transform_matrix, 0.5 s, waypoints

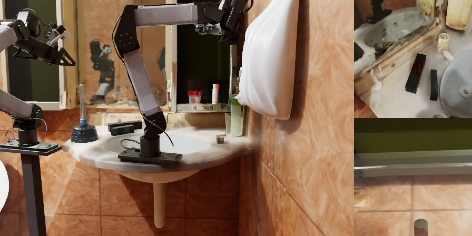R 261 -445 409, 99 8 -10, 10 -2 99, 52. L 166 157 303, 77 -48 -43, -53 -85 -1, 59. Camera -885 -560 331, 95 26 -20, 26 -96 0
right matrix: -0.077 0.102 0.992 0.261 0.997 -0.022 0.080 -0.445 0.030 0.994 -0.100 0.409; gripper: 0.052
left matrix: 0.359 -0.534 0.766 0.166 -0.240 -0.846 -0.477 0.157 0.902 -0.013 -0.431 0.303; gripper: 0.059

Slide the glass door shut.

right matrix: -0.102 0.090 0.991 0.262 0.995 0.004 0.102 -0.445 0.005 0.996 -0.090 0.416; gripper: 0.043
left matrix: 0.359 -0.533 0.766 0.166 -0.239 -0.846 -0.477 0.157 0.902 -0.012 -0.431 0.304; gripper: 0.060
